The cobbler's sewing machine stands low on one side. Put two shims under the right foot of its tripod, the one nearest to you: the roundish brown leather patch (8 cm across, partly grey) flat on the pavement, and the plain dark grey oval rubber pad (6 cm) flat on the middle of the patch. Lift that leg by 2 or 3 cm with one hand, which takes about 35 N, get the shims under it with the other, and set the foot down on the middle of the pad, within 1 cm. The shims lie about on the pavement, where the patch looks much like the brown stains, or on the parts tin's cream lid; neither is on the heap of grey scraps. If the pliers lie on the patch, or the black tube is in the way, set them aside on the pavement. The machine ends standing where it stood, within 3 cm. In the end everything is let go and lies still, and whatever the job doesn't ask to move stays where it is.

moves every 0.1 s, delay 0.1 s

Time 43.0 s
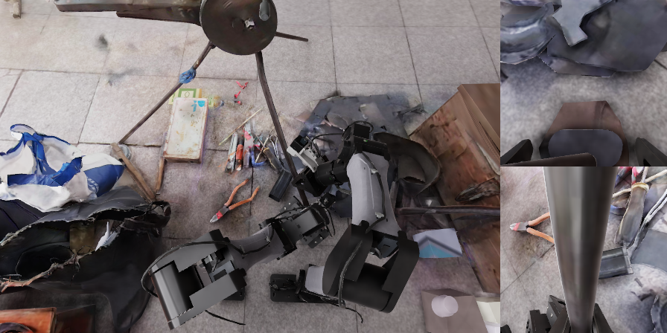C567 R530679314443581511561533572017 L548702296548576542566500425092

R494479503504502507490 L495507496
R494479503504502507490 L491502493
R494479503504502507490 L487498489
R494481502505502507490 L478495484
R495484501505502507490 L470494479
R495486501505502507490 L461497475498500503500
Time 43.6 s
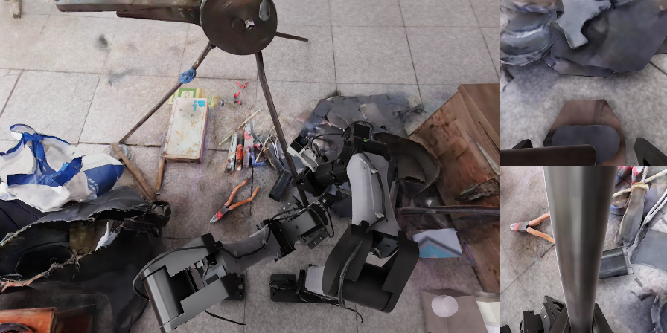C567 R530679314443581511561533572017 L545698294551574544566499425092

R496488501505502508490 L458501473497500505500
R496487501505502508490 L454500472496500505500
R496487501505502507490 L452496474496499505500
R495486501505502507490 L456499477496499505500
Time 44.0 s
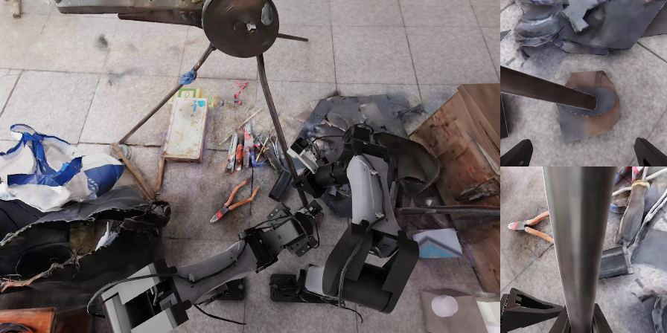C567 R530681314442580512561533572017 L536692288553572544565499424092

R495486501505502507490 L465510483495499508500
R496486501505502507490 L474521487494499510500
R496485501505502507490 L480523489494500510500
R496486501505502507490 L484519491496500507500
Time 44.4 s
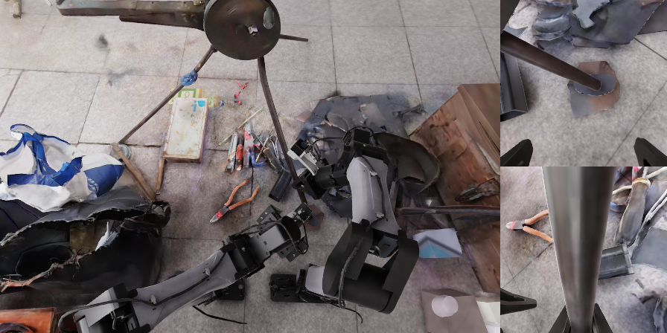C567 R530682314441580513561533572017 L530690286552574544566499425092

R496491501504501506490 L486517492496500506500
R498496500504501505490 L487516493497500506500
R499503499502500503490 L488515493497500505500
R500510499501499501490 L488514493497500505500
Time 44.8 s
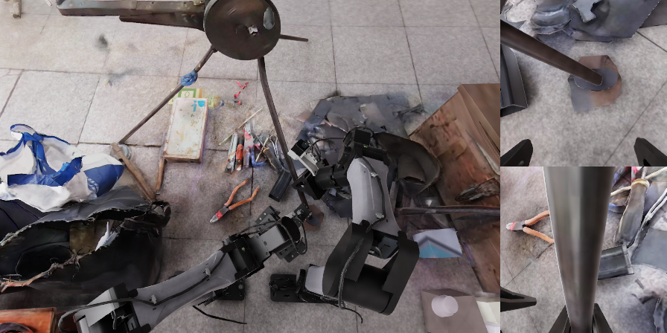C567 R530682314441579514561533572017 L530691286551574544566499425092

R502516498500497499490 L488514493497500505500
R503523497499496497490 L488514493497500505500
R504529496498495495490 L488514494497500505500
R506535495497494493490 L488514494497500505500
R506535495497494493490 L490511495498500504500
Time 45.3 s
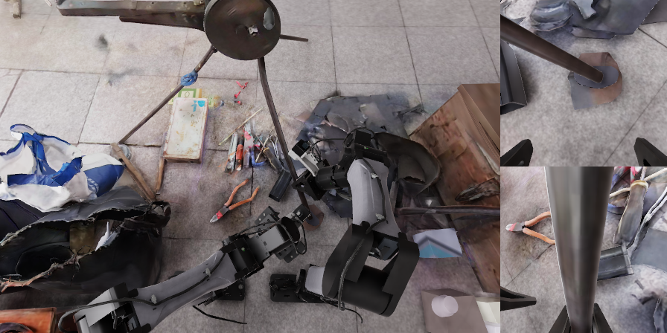C567 R530682314441579515561532572017 L529692286550575543566500425092

R506535495497494493490 L492508496498500503500
R507534495497495493490 L492508496498500503500
R507534495497495493490 L493508496498500503500
R507534495497495493490 L493508496498500503500
R507534495496494493490 L493508496498500503500
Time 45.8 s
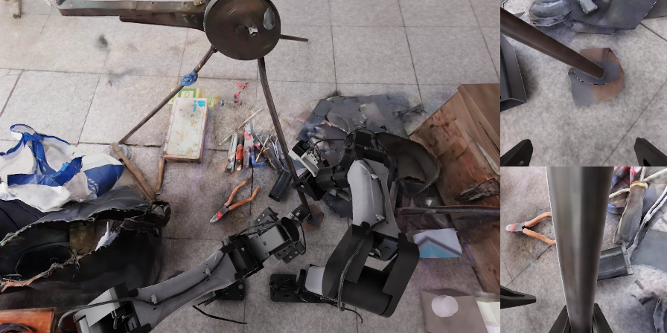C567 R530682314440579515561532572017 L529693285549576543566500425092

R507535495496494493490 L493508496498500503500
R507534495496495493490 L493507496498500503500
R507534495496495493490 L493508496
R507534495496494493490 L494507497
R505525496497496495490 L495506497
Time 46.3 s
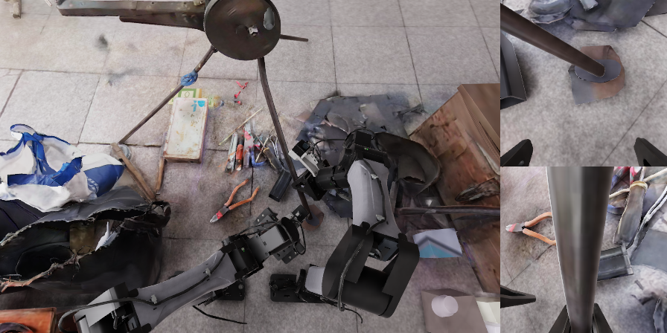C567 R530682314440579515561532572017 L528693285549576542566500425092

R503515498499497498490 L495506497
R503516498499497498525 L495506497
R502516498499497498525 L495506497
R502517497498497497520 L495506497
R509528495494497492500 L495506497
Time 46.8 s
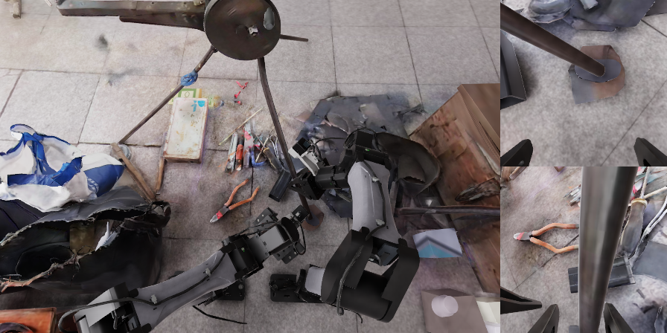C567 R528677315435573521559532574041 L528693285548577542566500425092

R512535494492497490500 L496504498
R514536494491497489500 L497502499
R519524493491497489500
R524511492491497489500
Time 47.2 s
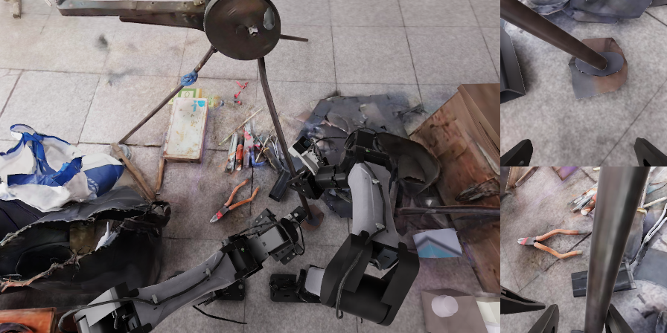C567 R528675315434572521559531574041 L527695285547578541566500425092

R523512492491497489500
R523512489490497489500
R522515486488496489500
R524514487488496489500
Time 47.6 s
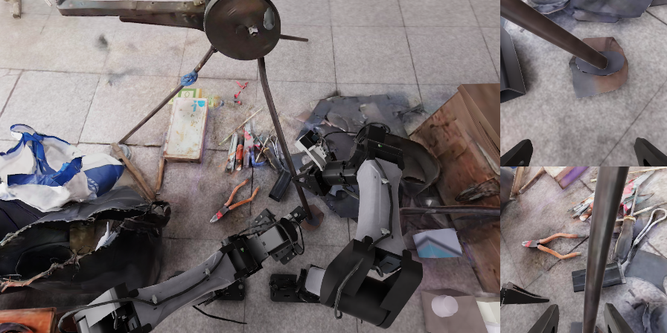C567 R531667315435572524560530574041 L527695285547578542566500425092

R521520489489496489500
R519524488488495489500
R519526489488495490500
R520525491489496489500
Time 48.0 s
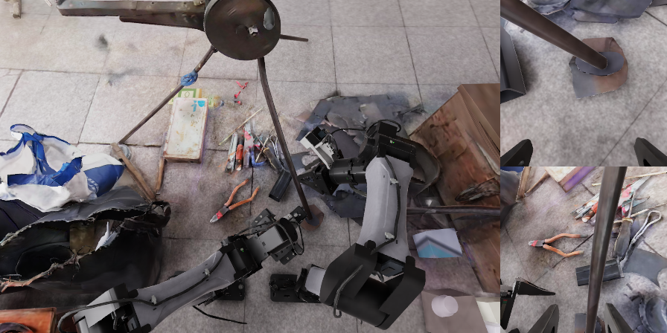C567 R532663314434572523560530574041 L527695285547578541566500425092

R520526492489496489500
R519528492488496490500
R520528493488496489500
R520528493488496489500
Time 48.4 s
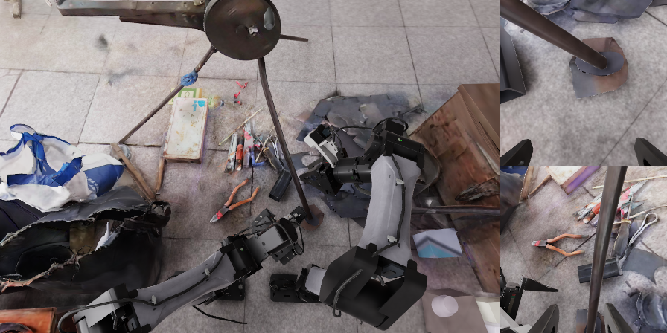C567 R534659314435572524560530574041 L527695285547578541566500425092

R519530493488496490500
R518533493487496490500
R518536494487496490500
R517537495488495490500
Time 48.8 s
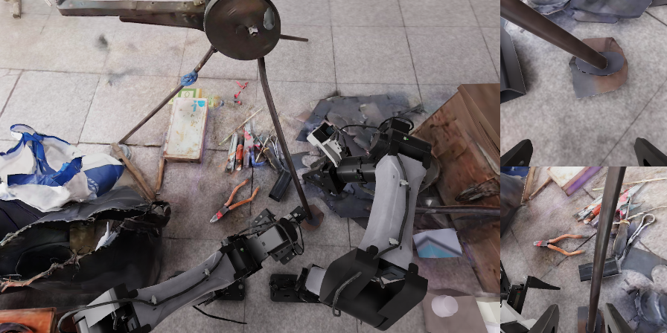C567 R534657313435572524560530574041 L527695285547578541566500425092

R517538496488495489500
R517538496488496489500
R517538497488496489500
R517538497488496489500
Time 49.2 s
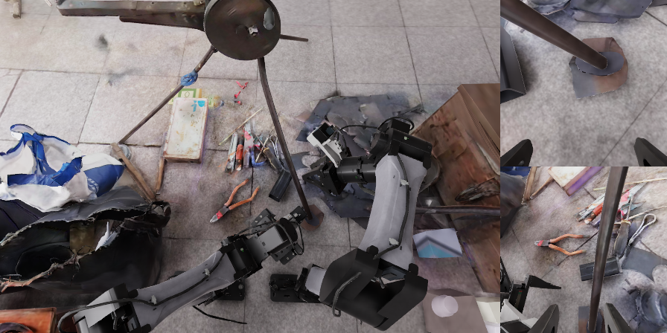C567 R534657313434572524560530574041 L527695285547578541566500425092

R517538497488496489500
R517538497488496489500
R517538497488496489500
R517538497488496489500
R517535496489496490500
R515529495491497490500
R513524495493497490500
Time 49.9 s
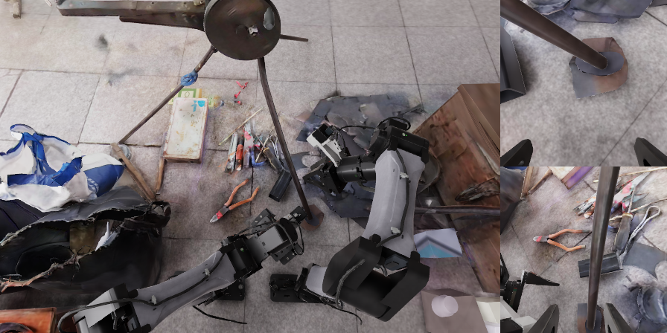C567 R536661313435573520559533574041 L527695285547578541566500425092

R513524495493498490500
R513523495493498491500
R513523495493498491500
R512523495493498491500
R512523495493498491500
R512523495493498491500
R512523495493498491500
R512523495493498491500
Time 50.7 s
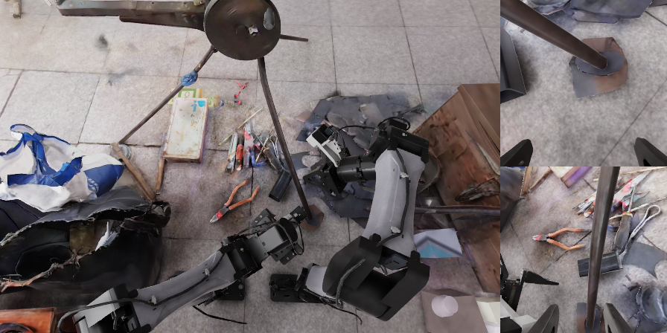C567 R536661313435574519559533574041 L527695285547578541566500425092

R512521495494498491500
R510517496495498492500
R508510497497499494500
R507507498498499495500
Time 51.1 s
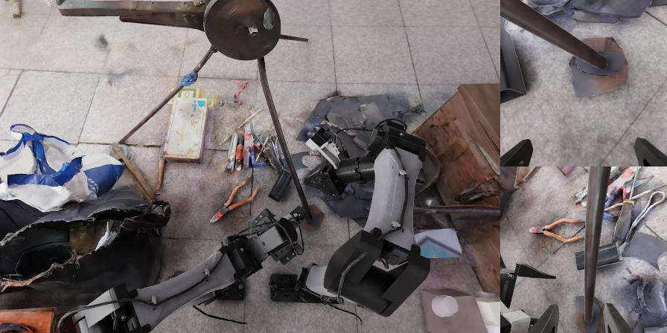C567 R537665312437576515559534573041 L527695285547578541566500425092

R506507498498499495500
R506506498498499495500
R506506498498499496500
R506506498498499496500
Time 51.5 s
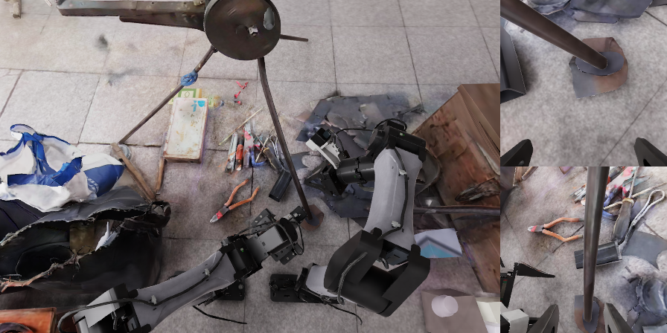C567 R537665312438577515560534573041 L527695285547578541566500425092

R505506498498499496500
R505506498498499496500
R505505498498499496500
R505505498498499496500
R505505498498499496500
R505505498498499496500
R505505498498499496500
R504504498499500497500
R503503499
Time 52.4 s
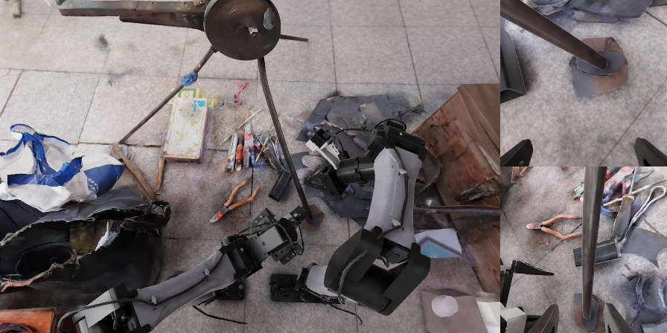C567 R538666312439578514560533573041 L527695285547578541566500425092

R502501500
hold
hold
hold
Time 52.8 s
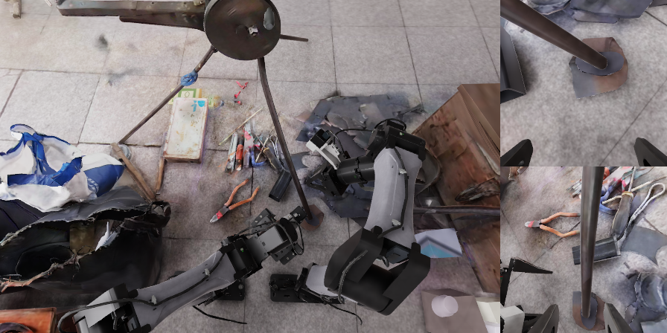C567 R538666312440579514560533573041 L527695285547578541566500425092

hold
hold
hold
hold
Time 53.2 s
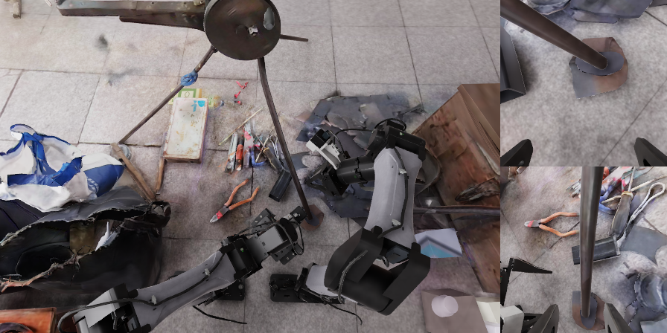C567 R539666312440579514560533573041 L527695285547578541566500425092

hold
hold
hold
hold
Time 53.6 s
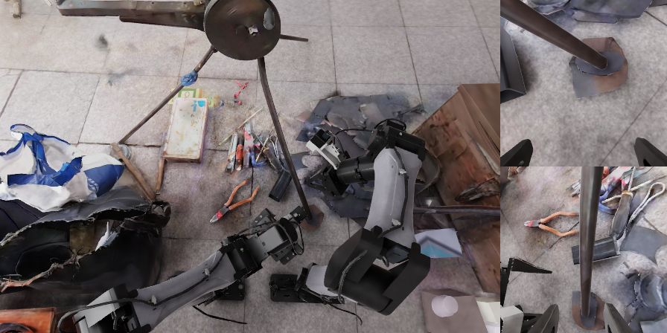C567 R539666312440579514560533573041 L527695285547578541566500425092

hold
hold
hold
hold
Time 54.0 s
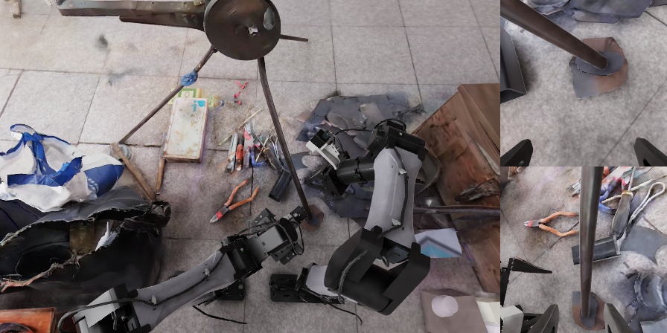C567 R539666312440579514560533573041 L527695285547578541566500425092

done
